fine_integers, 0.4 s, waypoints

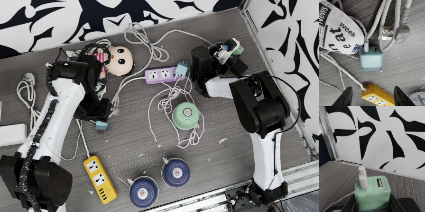R 502 -404 70, 33 -94 -9, -94 -33 -1, 41. L 371 147 86, -20 8 -98, -37 -93 0, 58. Camera 147 -4 772, 30 -9 -95, -26 -96 1
50237,-40356,7047,15314,-10915,14043,4115,37096,14685,8611,-30303,5739,3302,5785

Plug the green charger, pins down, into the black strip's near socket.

50189,-40357,5750,15347,-10910,14047,0,37094,14688,8606,-30309,5733,3292,5824
